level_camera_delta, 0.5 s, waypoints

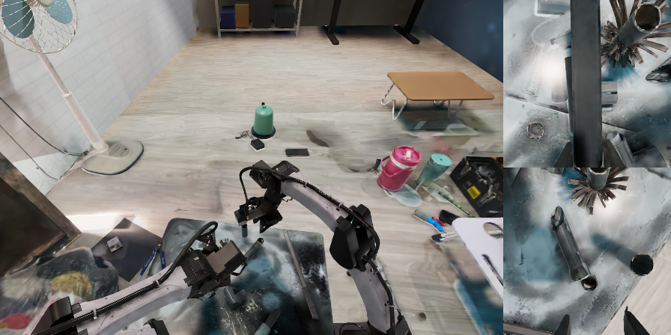R 24 738 411, -31 93 -18, -45 3 90, 37. L -117 757 257, -6 93 37, 99 -1 16, 21. Camera 848, 0 73 68, 100 0 0

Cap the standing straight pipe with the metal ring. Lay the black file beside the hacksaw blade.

R508518497498453508501 L500492511506493501479
